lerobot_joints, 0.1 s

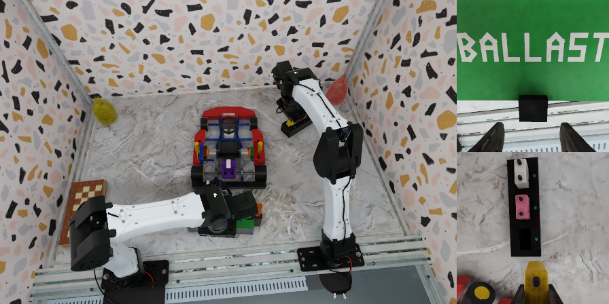R joints 12 125 121 -75 20 72, 466 -262 143, 25 -29 -92, -87 -48 -9, 18. L joints -75 91 68 -66 -7 -67, 93 38 103, 14 0 -99, -14 -99 -2, 50. Camera -157 17 910, 54 -3 -84, -8 -100 -2
{"right_j1.pos": 11.9, "right_j2.pos": 125.1, "right_j3.pos": 121.0, "right_j4.pos": -74.9, "right_j5.pos": 19.8, "right_j6.pos": 72.0, "right_grip.pos": 19, "left_j1.pos": -74.5, "left_j2.pos": 91.0, "left_j3.pos": 68.3, "left_j4.pos": -65.7, "left_j5.pos": -7.1, "left_j6.pos": -66.9, "left_grip.pos": 54}

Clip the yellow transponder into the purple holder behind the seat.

{"right_j1.pos": 9.6, "right_j2.pos": 117.9, "right_j3.pos": 115.5, "right_j4.pos": -75.1, "right_j5.pos": 4.6, "right_j6.pos": 75.0, "right_grip.pos": 4, "left_j1.pos": -73.6, "left_j2.pos": 87.5, "left_j3.pos": 66.4, "left_j4.pos": -60.6, "left_j5.pos": -7.2, "left_j6.pos": -66.1, "left_grip.pos": 54}
